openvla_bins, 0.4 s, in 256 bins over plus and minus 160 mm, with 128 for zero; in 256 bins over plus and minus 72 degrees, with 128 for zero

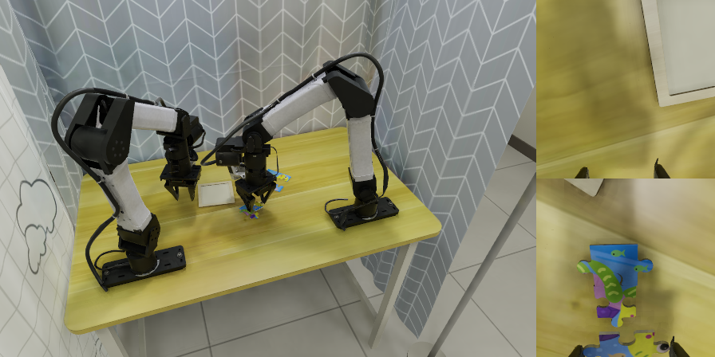R -33 72 1036, 0 77 63, 74 -42 52, 49. L -239 51 1037, 0 80 60, 100 4 -4, 38. Camera 752, 0 -78 -63

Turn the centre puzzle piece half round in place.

131 137 130 128 128 128 131 128 128 128 128 128 128 102
